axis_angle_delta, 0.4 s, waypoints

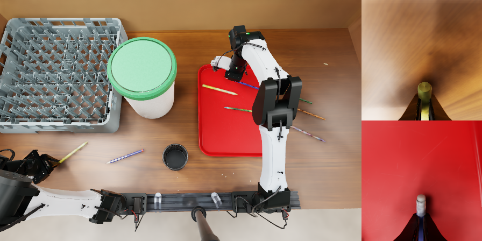R 500 -200 19, 3 -3 -100, 92 -39 4, 6. L 145 507 15, 22 -23 -95, 78 63 2, 8. Camera 63 30 785, 31 0 -95, -2 -100 0

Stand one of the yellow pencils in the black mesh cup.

right position: -0.4 0.7 4.1; rotation: 0.59 -0.81 0.00 1.5; gripper: 0.0
left gripper: 0.0
